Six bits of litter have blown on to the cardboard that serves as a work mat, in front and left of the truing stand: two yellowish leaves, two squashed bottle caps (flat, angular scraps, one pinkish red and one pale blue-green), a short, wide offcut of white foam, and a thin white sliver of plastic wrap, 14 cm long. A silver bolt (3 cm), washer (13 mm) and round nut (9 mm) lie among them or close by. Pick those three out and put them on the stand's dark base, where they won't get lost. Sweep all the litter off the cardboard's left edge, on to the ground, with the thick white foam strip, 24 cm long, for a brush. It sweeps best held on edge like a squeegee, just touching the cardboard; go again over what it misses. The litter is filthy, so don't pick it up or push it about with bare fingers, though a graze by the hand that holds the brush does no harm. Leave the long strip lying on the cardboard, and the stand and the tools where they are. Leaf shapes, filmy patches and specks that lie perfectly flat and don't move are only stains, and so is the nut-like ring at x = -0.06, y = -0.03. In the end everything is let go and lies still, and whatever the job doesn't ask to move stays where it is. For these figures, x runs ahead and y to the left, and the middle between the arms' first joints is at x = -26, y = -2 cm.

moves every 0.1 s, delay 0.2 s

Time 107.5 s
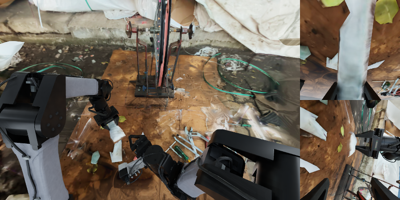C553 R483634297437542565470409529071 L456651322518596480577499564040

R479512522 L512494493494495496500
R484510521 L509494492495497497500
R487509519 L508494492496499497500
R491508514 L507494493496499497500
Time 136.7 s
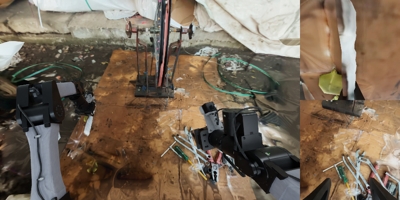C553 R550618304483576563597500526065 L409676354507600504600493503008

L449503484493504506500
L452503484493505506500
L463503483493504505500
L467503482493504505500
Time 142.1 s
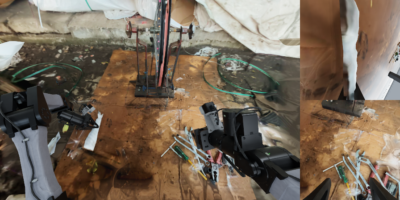C553 R550618304483576563597500526065 L425674333568573499573432501008

L499497499
L498498500
L498498501
L498499501
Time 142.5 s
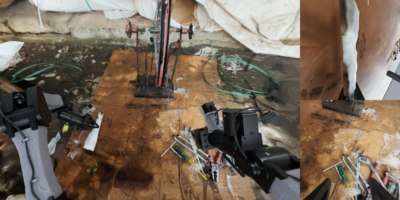C553 R550618304483576563597500526065 L426673332569572498572431501008

hold
hold
L499499501500500501521
L499499501500500501521
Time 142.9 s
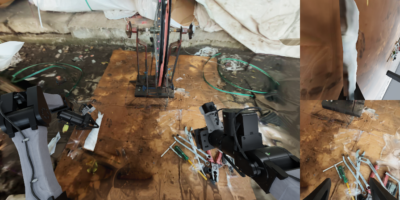C553 R550618304483576563597500526065 L426673332570572498572430501008

L499500501500500501513
hold
hold
hold
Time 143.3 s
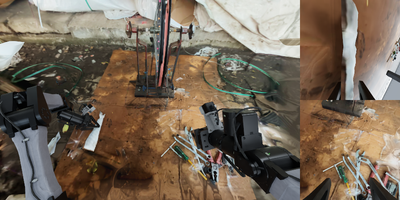C553 R550618304483576563597500526065 L426673332569572498572431501028

L490489500
L482479500
L471457497502499505500
L462438493504497508500
L465429490508496514500
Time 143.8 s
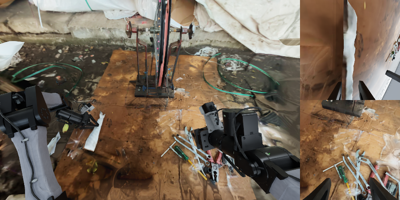C553 R550618304483576563597500526065 L424670333570572499572430501028

L473427489510495517500
L484444488509496516500
L487463493508496515500
L488481497506496513500
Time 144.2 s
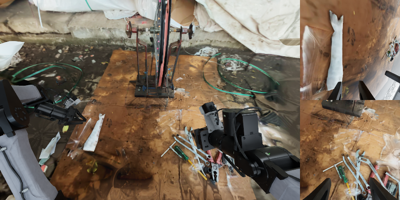C553 R550618304483576563597500526065 L414649330562578508578438501028

L489489499504496511500
L489493502504497509500
L490494504504498508500
L491495504504498507500
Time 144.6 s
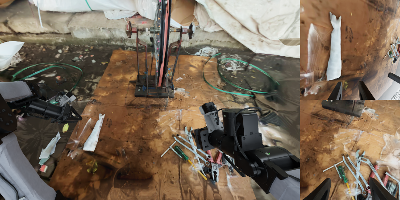C553 R550618304483576563597500526065 L414642328556582511583444500028

L492496504504498506500
L493495504504498506500
L492495504504499506500
L493495504503499505500
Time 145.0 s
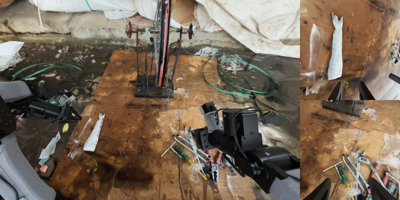C553 R550618304483576563597500526065 L413642328554583512584445501028

L495497504502499503500
L497500501
hold
hold
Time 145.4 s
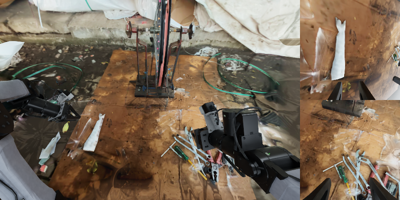C553 R550618304483576563597500526065 L411640329551585515586449500028

hold
hold
hold
hold
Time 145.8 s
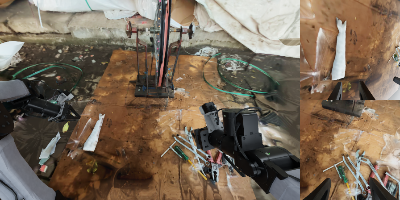C553 R550618304483576563597500526065 L411641329550585515586449500028

hold
hold
hold
hold
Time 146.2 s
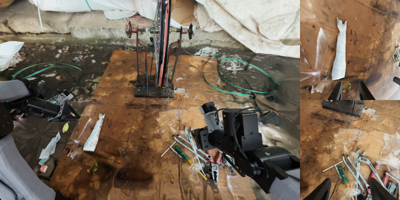C553 R550618304483576563597500526065 L411641329550585515586449500028

hold
hold
hold
hold
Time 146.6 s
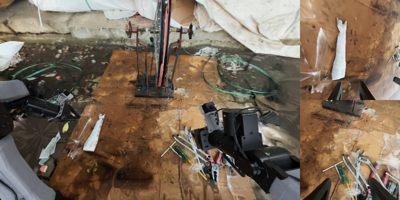C553 R550618304483576563597500526065 L411641329550585515586449500028

done
